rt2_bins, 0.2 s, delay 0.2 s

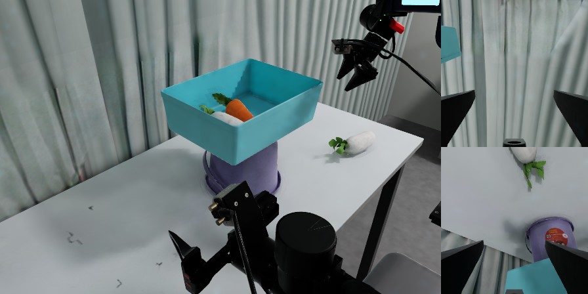R 401 -420 230, 33 34 -88, -71 70 0, 83. L 246 264 261, 100 5 -3, -5 100 -6, 96. Camera -70 522 648, 61 -58 -54, -69 -72 -1

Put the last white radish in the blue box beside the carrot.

0 114 111 99 125 129 169 34 128 128 128 128 128 128 0
